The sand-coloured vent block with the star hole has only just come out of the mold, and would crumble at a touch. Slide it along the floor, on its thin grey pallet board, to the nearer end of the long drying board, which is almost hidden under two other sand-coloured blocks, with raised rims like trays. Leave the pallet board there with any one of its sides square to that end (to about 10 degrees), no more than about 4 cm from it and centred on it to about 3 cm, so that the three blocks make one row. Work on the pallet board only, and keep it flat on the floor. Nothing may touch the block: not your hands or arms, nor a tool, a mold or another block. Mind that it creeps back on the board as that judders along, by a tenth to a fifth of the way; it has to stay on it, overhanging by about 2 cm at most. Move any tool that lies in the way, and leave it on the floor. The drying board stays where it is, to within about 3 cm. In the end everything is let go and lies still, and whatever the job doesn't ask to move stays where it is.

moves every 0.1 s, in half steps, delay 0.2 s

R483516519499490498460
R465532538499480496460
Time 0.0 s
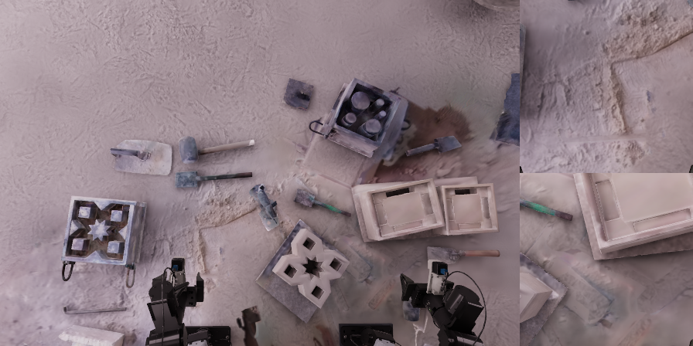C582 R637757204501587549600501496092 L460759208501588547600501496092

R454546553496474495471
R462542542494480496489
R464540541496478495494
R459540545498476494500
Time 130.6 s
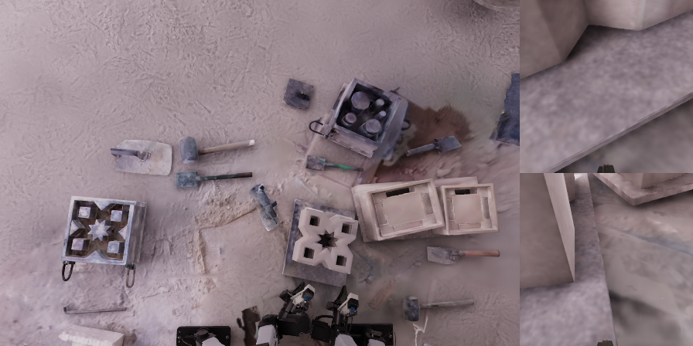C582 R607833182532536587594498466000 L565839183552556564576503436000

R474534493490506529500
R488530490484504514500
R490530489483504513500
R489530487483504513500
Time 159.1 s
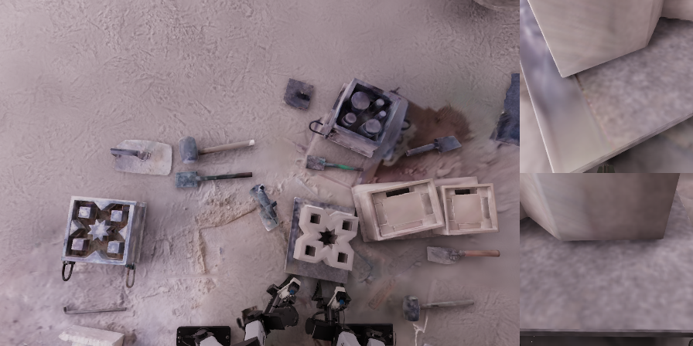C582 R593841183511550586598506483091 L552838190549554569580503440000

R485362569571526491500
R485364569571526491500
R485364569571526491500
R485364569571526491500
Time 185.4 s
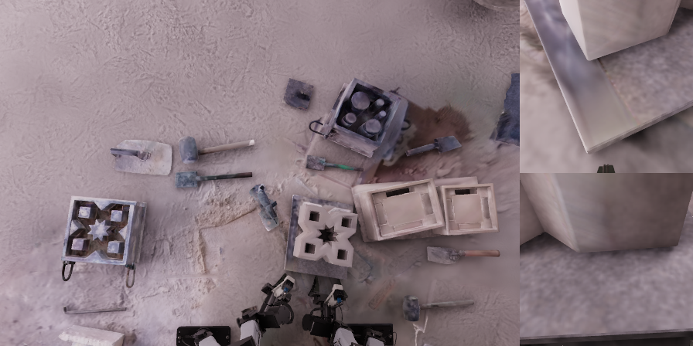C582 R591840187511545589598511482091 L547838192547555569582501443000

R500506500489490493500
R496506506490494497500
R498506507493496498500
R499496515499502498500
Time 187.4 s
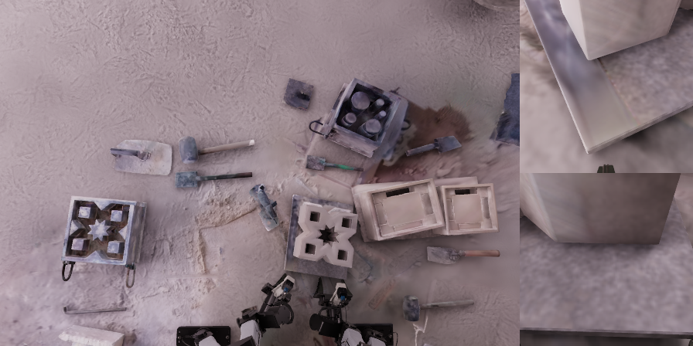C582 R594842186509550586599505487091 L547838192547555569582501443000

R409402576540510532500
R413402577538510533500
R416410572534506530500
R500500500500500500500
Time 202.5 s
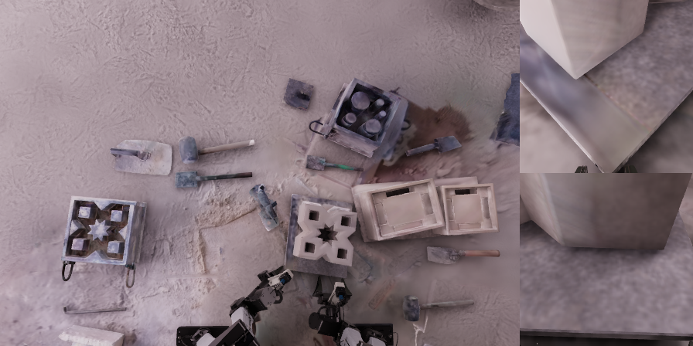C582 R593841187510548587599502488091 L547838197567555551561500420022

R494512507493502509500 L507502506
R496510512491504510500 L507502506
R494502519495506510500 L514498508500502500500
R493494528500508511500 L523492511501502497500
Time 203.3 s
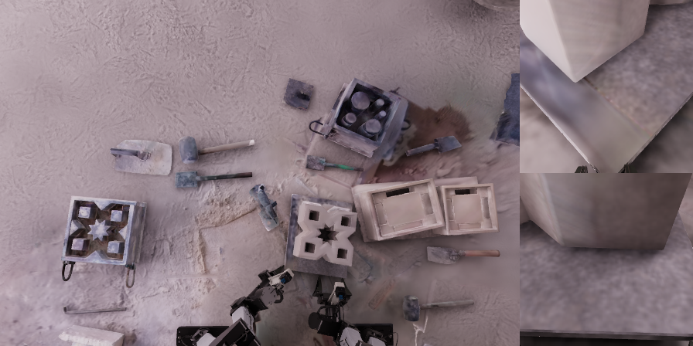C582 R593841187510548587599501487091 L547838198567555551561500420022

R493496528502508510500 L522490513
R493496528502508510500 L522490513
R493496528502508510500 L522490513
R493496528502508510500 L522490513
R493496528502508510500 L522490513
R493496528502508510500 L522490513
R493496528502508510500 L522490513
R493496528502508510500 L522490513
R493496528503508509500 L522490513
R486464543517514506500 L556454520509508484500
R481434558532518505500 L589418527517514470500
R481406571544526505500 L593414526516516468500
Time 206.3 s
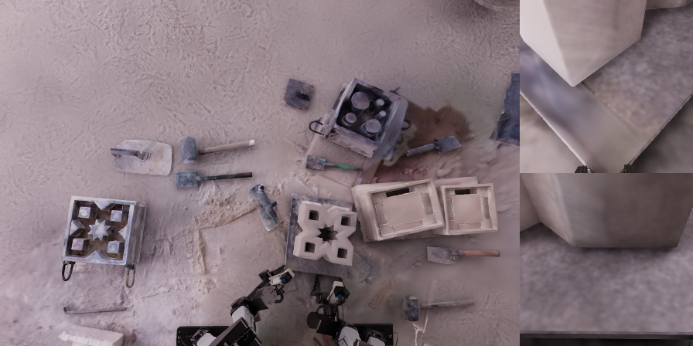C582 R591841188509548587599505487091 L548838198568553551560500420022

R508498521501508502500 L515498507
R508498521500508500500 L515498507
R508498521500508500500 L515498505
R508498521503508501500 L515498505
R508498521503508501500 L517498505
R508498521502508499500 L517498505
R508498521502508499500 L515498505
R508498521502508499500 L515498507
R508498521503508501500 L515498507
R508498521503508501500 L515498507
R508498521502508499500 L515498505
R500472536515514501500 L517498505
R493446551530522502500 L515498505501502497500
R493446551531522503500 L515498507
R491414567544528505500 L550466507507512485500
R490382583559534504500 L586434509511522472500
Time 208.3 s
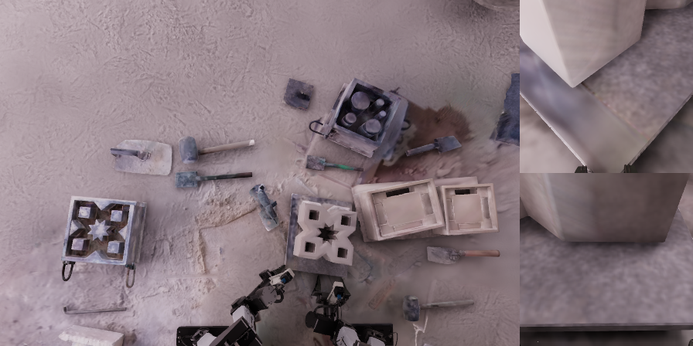C582 R592841188513547587599502484091 L548838198568553551560500420022

R493496509509506512500 L511496502
R496500506507504508500 L510498505
L499506498
L498506494
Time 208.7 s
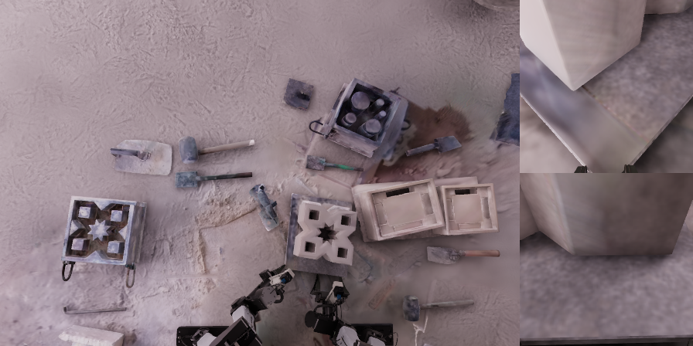C582 R592840189513545588599504484090 L548838198568551552560500420022

L500506494
L498506494
R507514491493496505500 L483506489496502506500
R512522485488494507500 L473504484495502508500
R515524482486492503500 L470504483493502509500
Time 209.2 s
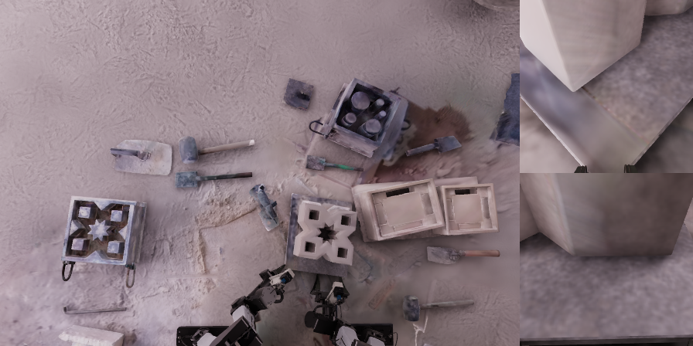C582 R591840189513544589599504484090 L548838198569551552560500420022

R510520488487494500500 L476494487
R504512499490494502500 L480494492
R502510506492498503500 L485494495
R503510508492498501500 L483494495
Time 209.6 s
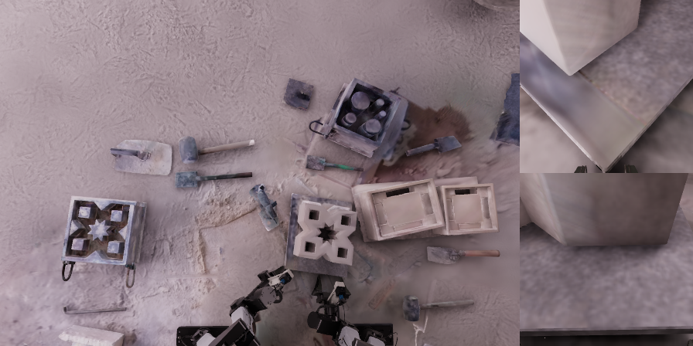C582 R593841188510548587599506485090 L547839197567555549559500419022

R503510508494500500500 L484494497
R502506512494502502500 L484496497
R502502518497506503500 L489496498
R502498523500508504500 L493498498
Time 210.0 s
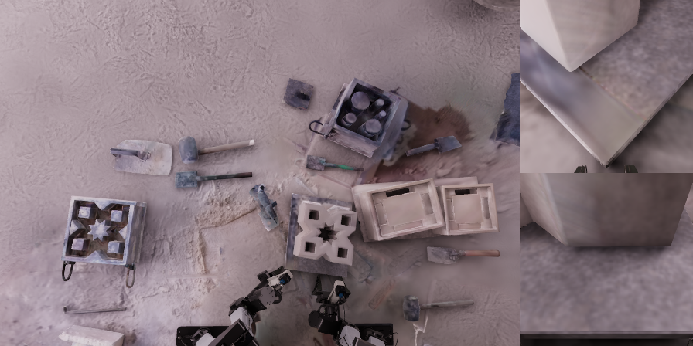C582 R593841188509548587599506486090 L546839196567556549559500419022

R502496529501510504500
R502496529501510504500
R502496529502510506500
R502496529502510506500
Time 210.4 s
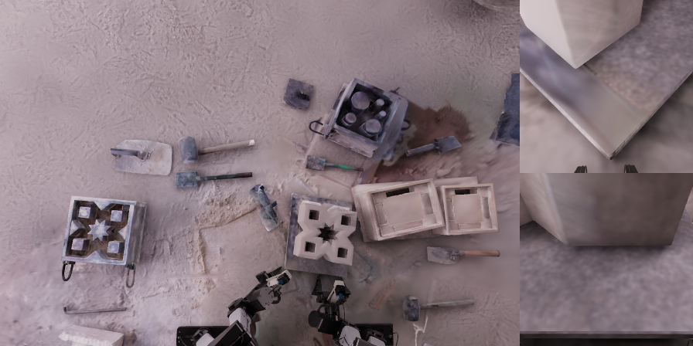C582 R593842188510549587599505486090 L545838196567556549559500419022

R502496529502510506500
R502496529502510506500
R502496529502510506500
R502496529503510508500
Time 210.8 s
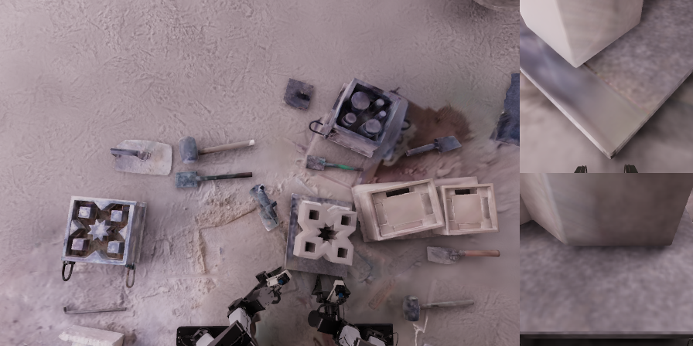C582 R593842189510549586599505486090 L545838196567556549559500419022

R502496529505508507500
R502496529504508505500
R504496528504508505500
R502496529504508505500
R502496529504508505500
R502496529504510505500
R502496529504510505500
R501470544517518505500
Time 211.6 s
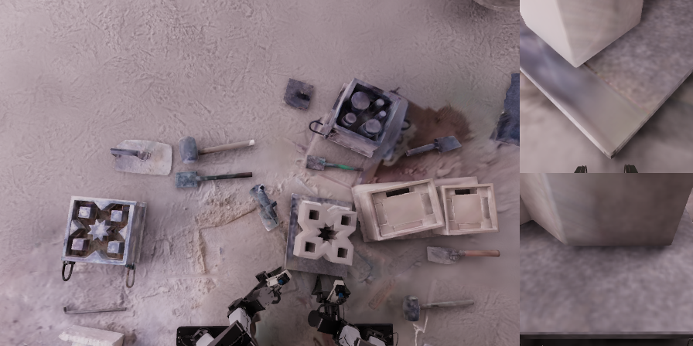C582 R593842189510550586599505486090 L545838196567556549559500419022

R503446561531526503500
R506418574546534502500
R508388586558540502500
R511374588566544499500
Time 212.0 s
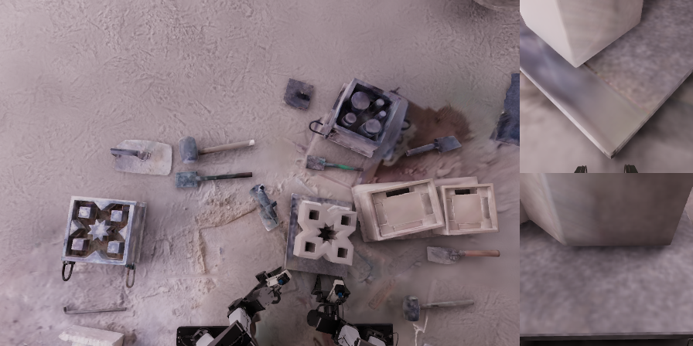C582 R593842189512550586599504485090 L545838196567556549559500419022

R512376585565544502500
R500500500500500500500
R500500500500500500500
R500510494
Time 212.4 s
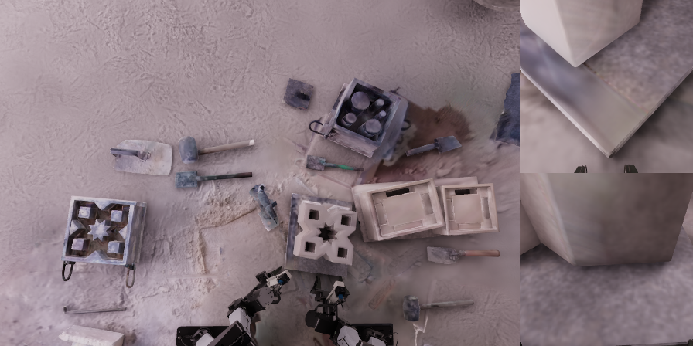C582 R591838191513544589598508481090 L545838196567556549559500419022

R500508494
R500508494
R500508496
R500508496
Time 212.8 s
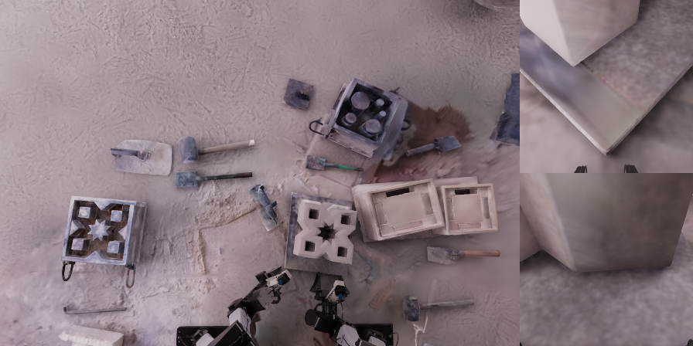C582 R591838191514543589598508480090 L545838196567556549559500419022

R505524483491490499500
R509536473484482497500
R513544465476478494500
R512546468475478490500
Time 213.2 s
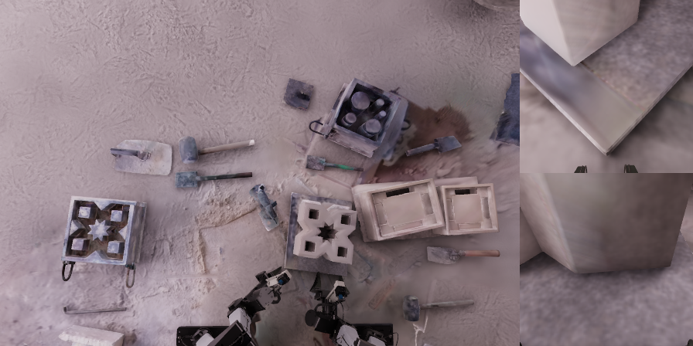C582 R591837191513541590598510481090 L545838196567556549559500419022

R505534479480484492500
R496518495488490496500
R498510505490494497500
R498508511494498500500
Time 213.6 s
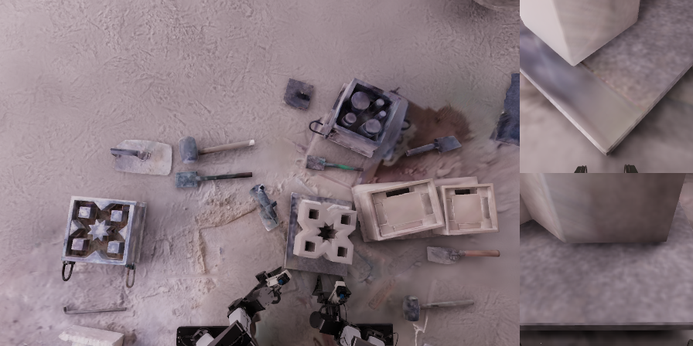C582 R593842188508548587599507487090 L545838196567556549559500419022

R496508508494498500500
R495504508496500500500
R495502515498502501500
R492498520
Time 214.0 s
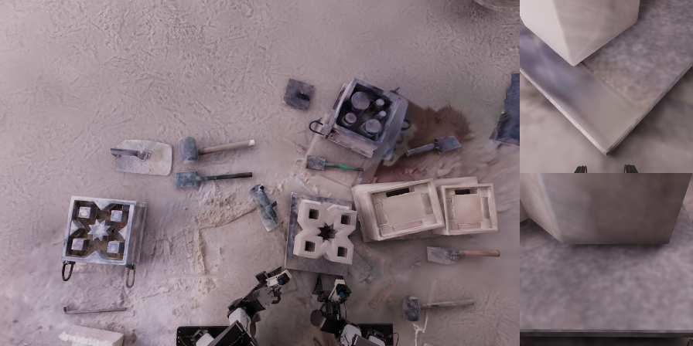C582 R593842189508549587599506487090 L545838196567556549559500419022

R494496524501504504500
R494496524
R494498524
R494498524
R494498524
R494498524
R494498524
R494496524500504504500
R494496524500504504500
R492496524501504504500
R494496524501504504500
R494498524501504504500
R494498524
R494498524
R494476541515514505500
R494456558528522507500
R495426572540530504500
R498396586554538502500
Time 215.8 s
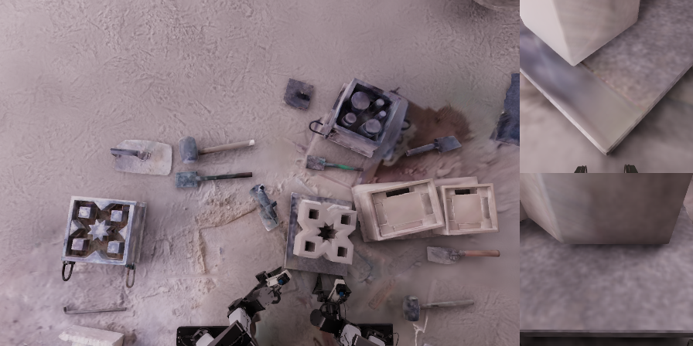C582 R593842189509550586599505487090 L545838196567556549559500419022

R499384585558538502500
R500372587562542501500
R500500500500500500500
R500500500500500500500
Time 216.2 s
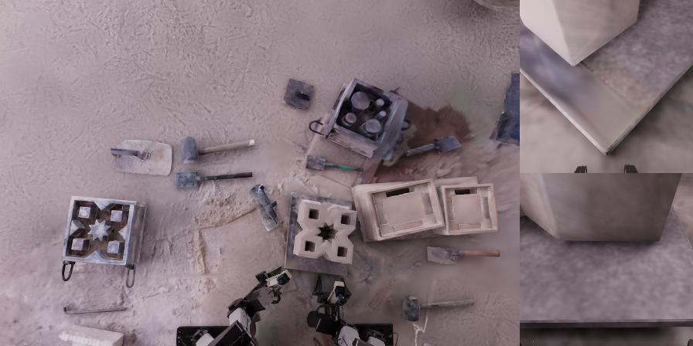C582 R593840189512546588599505483090 L545838196567556549559500419022

R500508496
R500508496
R500508496
R500506496
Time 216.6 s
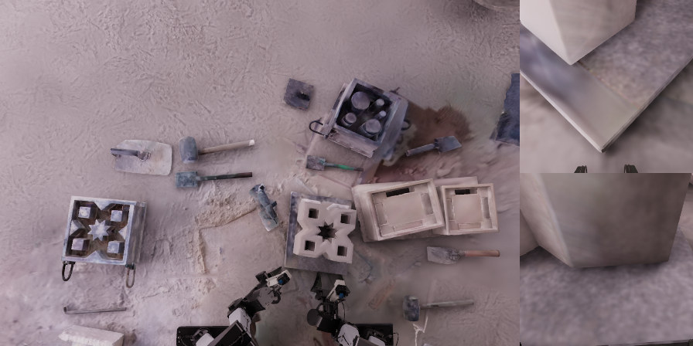C582 R592839192513543590598510482090 L545838196567556549559500419022

R500506496
R500506496
R495512491492492496500 L505500502502498499500
R490518484487486494500 L507500506501496497500
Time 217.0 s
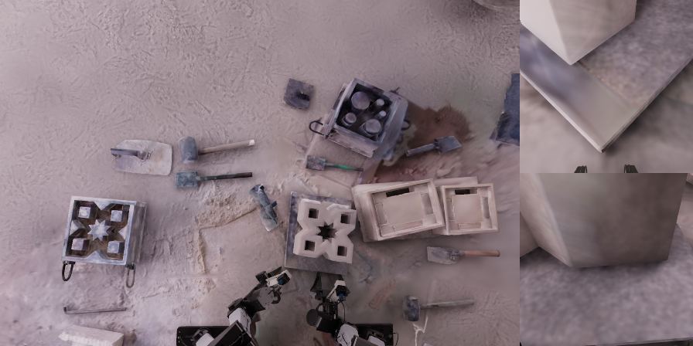C582 R592839191513542590598511481090 L545838196567556549559500419022

R489522481482480492500 L510502509501494497500
R484528474477472489500 L515502512501492497500
R489520483481478490500 L517506513500494500500
R492512495490484495500 L521506516
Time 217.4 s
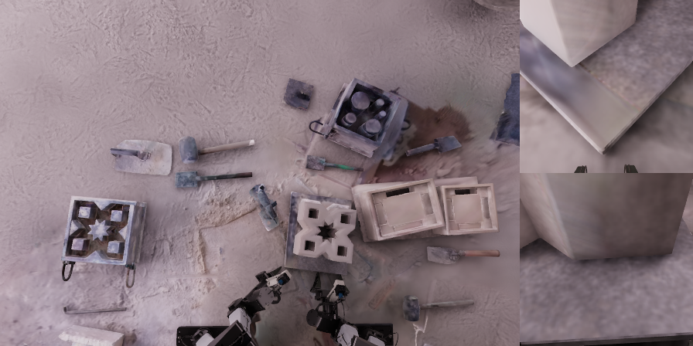C582 R591840190511545588598508484090 L545838196567555550560500420022

R494504507494492500500 L523508515
R501506508493494498500 L522510513
R508508505492498496500 L519512510
R505504507496498500500 L522508507499500498500
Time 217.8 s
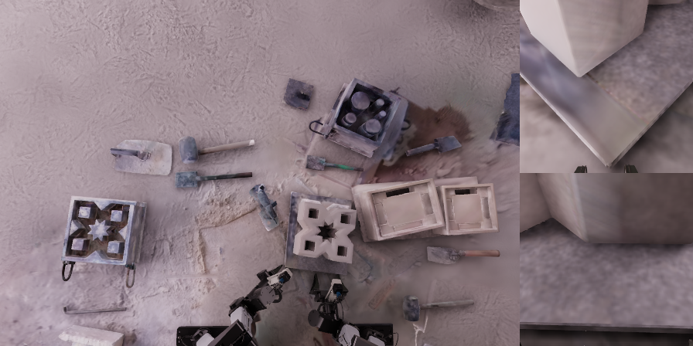C582 R590842190506549587599506490090 L546837198566555552561501421022

R503502514496502501500 L525506504
R504500518498504501500 L528502500499502496500
R502498523499506503500 L532498501500504494500
R502498523499506503500 L528500500
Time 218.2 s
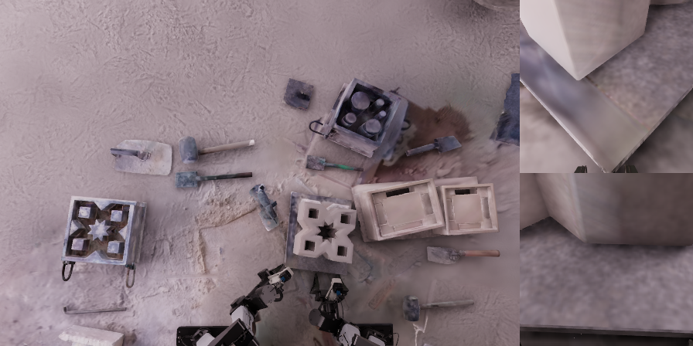C582 R590842190505550587599505491090 L547838199566555551561500421022

R502498523499506503500 L523504500
R502498523499506503500 L522502501
R502498523499506503500 L521504499
R502498523499506503500 L521502499
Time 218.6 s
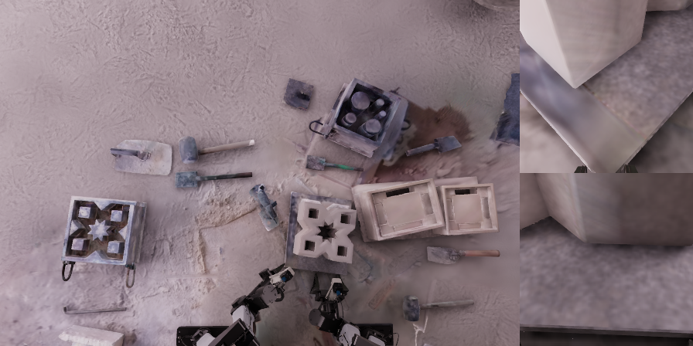C582 R590842190505550587599505491090 L548837199567554551561500421022

R502498523499506503500 L521502499
R502498523499506503500 L517502500
R502498523499506503500 L517502500
R502498523499506503500 L517502500
R502498523499506503500 L517502500
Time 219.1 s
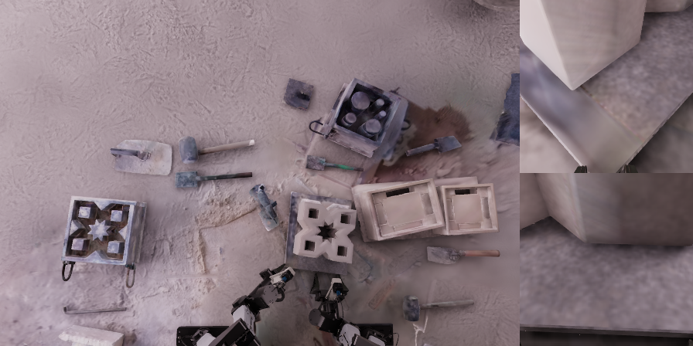C582 R590842190505550587599505491090 L548837199567554552561500421022

R502498523499506503500 L517502500
R502498523499506503500 L517502500
R502498523499506503500 L517502500
R502498523499506503500 L517502500
R502498523499506503500 L517502500
R502498523499506503500 L517502500
R501476542512516504500 L517502500
R499456562525524504500 L517502500
R501426578538532505500 L550478490501516487500
R503396595553538504500 L585452482502528476500
R505384594556538501500 L605436472504538471500
R504388592553538500500 L604436475504538471500
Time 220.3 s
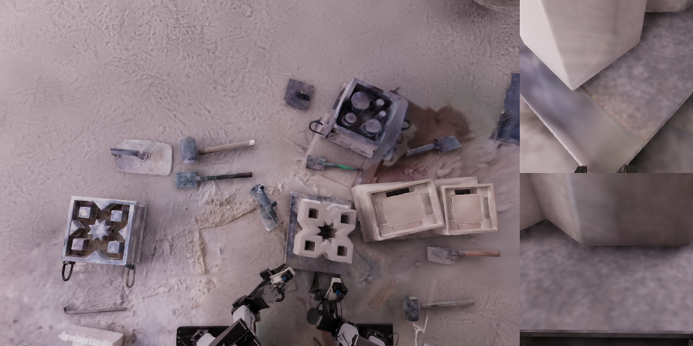C582 R590842191508550586599505488090 L548837199567554552561500421022

R503376590555538499500 L623418463506546464500
R500500500500500500500 L500500500500500500500
R500500500500500500500
R496498508506506511500 L496504501
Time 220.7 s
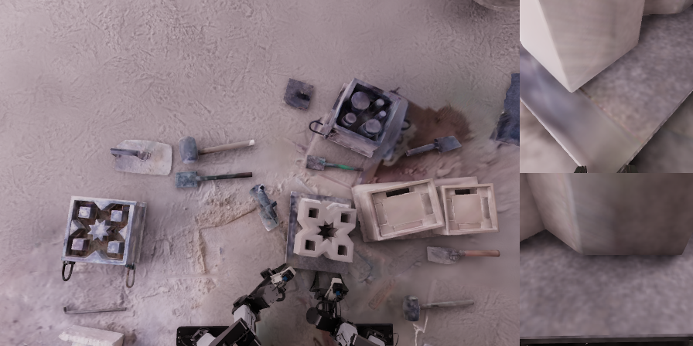C582 R591841192512546588599501486090 L549837200567553552561499421022

R496498506505504509500 L497504499
L499504498
R497496503 L500504496
R497496503 L500504496
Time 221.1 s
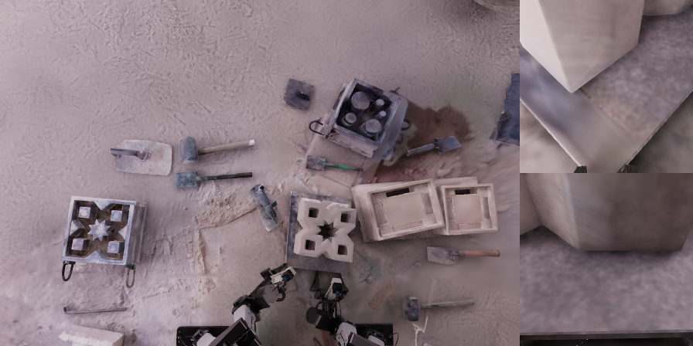C582 R591841192512546588599502486090 L549837200567553552561499421022

R495496498496492506500 L494510489499500503500
R492496495490482508500 L485516482498498505500
R495498493489482504500 L489516487498496505500
R497502492491486499500 L491520493498496507500
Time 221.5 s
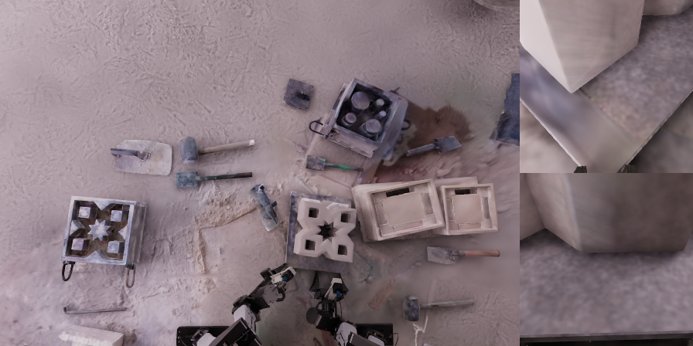C582 R591841192510546588599506486090 L549837200567553552561499421022

R496504501493492498500 L496518500498496505500
R499504509494496500500 L499518503498498505500
R501504508494498500500 L499518503498498505500
R500502513494500502500 L504518500496500506500
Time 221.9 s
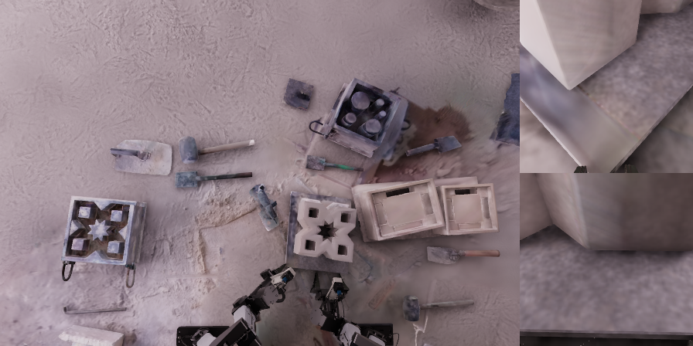C582 R590841192505548588599506491090 L549837199567553552561500421022

R500500517495502504500 L510520498495502504500
R499498522498504505500 L516520496495504504500
R500498528498506505500 L521522492493506505500
R500498528498506505500 L521522494492506503500
R500498528498506505500 L521520494494506502500
R498496529498504505500 L521522494492506503500
R498498529498504505500 L521522492492506503500
R500498528498506505500 L521522494492506503500
R500498528498506505500 L521522494492506503500
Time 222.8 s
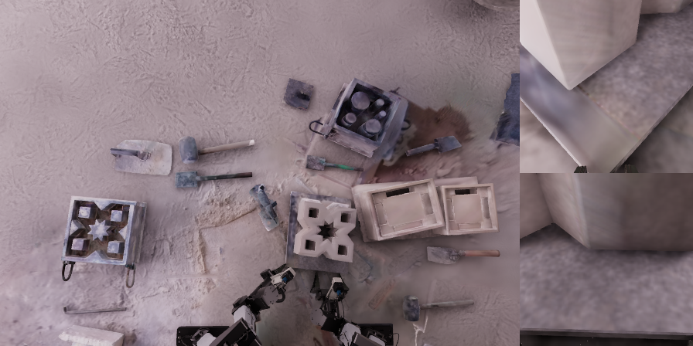C582 R590841192505548587599506491090 L549837199567553552561500421022

R500498528498506505500 L521522494492506503500
R500498528498506505500 L521522494492506503500
R498498529498506505500 L521522494492506503500
R498496529498506505500 L521520494494506502500
R498496529498506505500 L521522492492506503500
R498498529498506505500 L521522494492506503500
R500498528500506504500 L521522494492506503500
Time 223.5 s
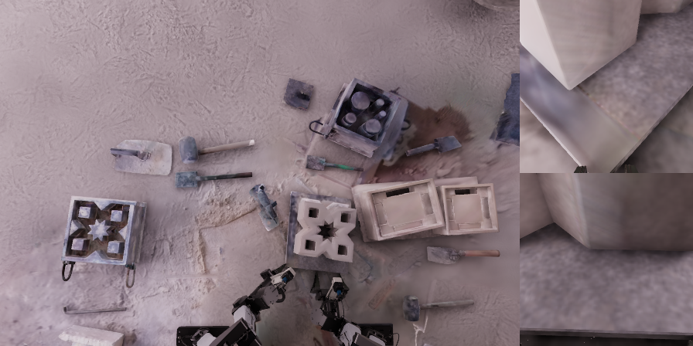C582 R590841192505549587599506491090 L549837199567553552561500421022

R500498528500506504500 L521522494492506503500
R496474548512514509500 L521522494494508502500
R493452569525524510500 L521522494496510500500
R493420586538532511500 L552494485498520490500
R493388603552538513500 L585466477501532478500
R494390600550536509500 L583466478499532479500
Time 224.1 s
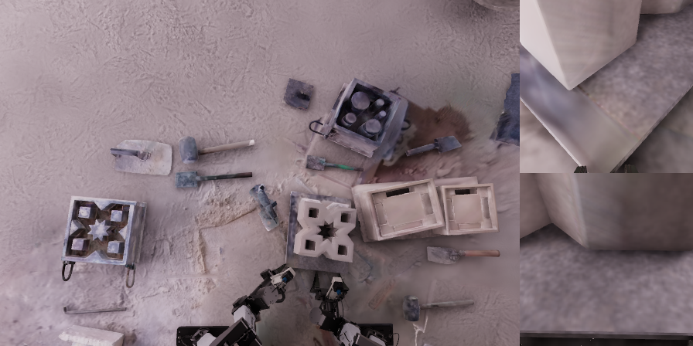C582 R590841192507549587599506489090 L549837199567552552561500421022

R500500500500500500500 L500500500500500500500
R500500500500500500500
R490488519510504509500
R489492517508502504500
